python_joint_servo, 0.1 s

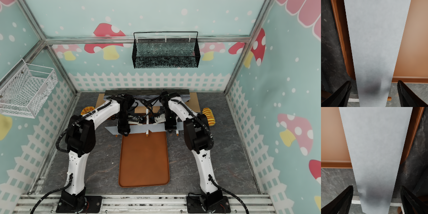R joints 22 133 115 -72 0 -73, 416 -132 48, -1 -1 -100, 100 9 -1, 77. L joints -24 128 107 -69 0 62, 393 130 50, -1 1 -100, -100 -10 1, 78. Camera -119 -75 894, 63 0 -78, 0 -100 0
right.servo_j([0.383, 2.314, 1.999, -1.251, 0.001, -1.272])
right.gripper.move(0.077)
left.servo_j([-0.424, 2.232, 1.862, -1.202, 0.004, 1.081])
left.gripper.move(0.078)

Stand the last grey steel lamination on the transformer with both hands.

right.gripper.move(0.076)
left.gripper.move(0.076)
